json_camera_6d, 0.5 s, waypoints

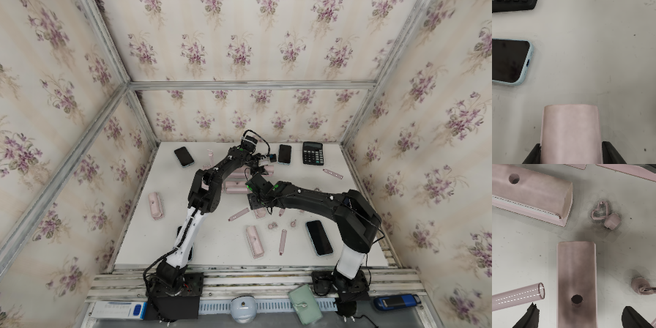R 57 155 892, -15 19 97, 96 -23 19, 66. L 105 27 1033, 68 33 66, 1 89 -45, 46. Camera 875, 1 -63 -77
{"right": {"position": [0.057, 0.155, 0.892], "rotation": [-0.256, -0.956, 0.144, 0.955, -0.227, 0.190], "gripper": 0.066}, "left": {"position": [0.105, 0.027, 1.033], "rotation": [0.737, -0.308, -0.602, 0.007, 0.894, -0.448], "gripper": 0.046}}

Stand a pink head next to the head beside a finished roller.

{"right": {"position": [0.057, 0.155, 0.892], "rotation": [-0.255, -0.956, 0.144, 0.955, -0.227, 0.190], "gripper": 0.066}, "left": {"position": [0.107, 0.018, 1.019], "rotation": [0.717, -0.299, -0.630, -0.004, 0.902, -0.432], "gripper": 0.041}}
